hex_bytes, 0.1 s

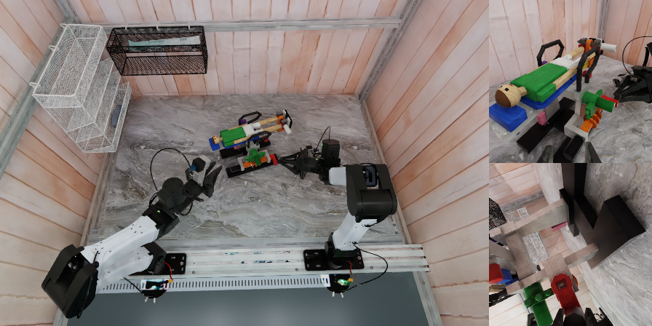R 141 881 503, -89 30 34, 13 89 -44, 16. L -101 758 412, 62 11 78, 78 0 -62, 24. Camera 966, -1 87 49, 100 1 0

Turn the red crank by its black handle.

8397F8838800800800DEF7E47FE7FA80A7F2800BD0
